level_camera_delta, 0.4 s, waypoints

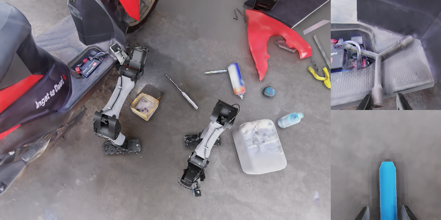R 152 1264 -43, 9 88 -46, -99 3 -13, 41. L -240 1024 553, -62 49 61, 72 5 69, 32. Camera 1298, 0 96 27, 100 0 0

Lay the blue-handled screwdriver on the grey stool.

R497513492501500503501 L492498500503498499501
